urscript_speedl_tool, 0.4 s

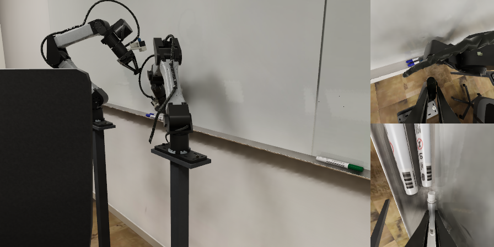R -61 310 1505, 36 86 38, 68 -51 52, 13. L -227 80 1486, 60 79 16, 38 -11 -92, 18. Camera 330, 0 22 98, 100 0 0

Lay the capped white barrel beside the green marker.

speedl(in_tool([0.013, -0.019, -0.020, 0.29, 0.03, 0.03]), a=5) # right
rq_move(241) # right
speedl(in_tool([0.001, 0.000, -0.001, 0.00, 0.00, 0.00]), a=5) # left
rq_move(255) # left
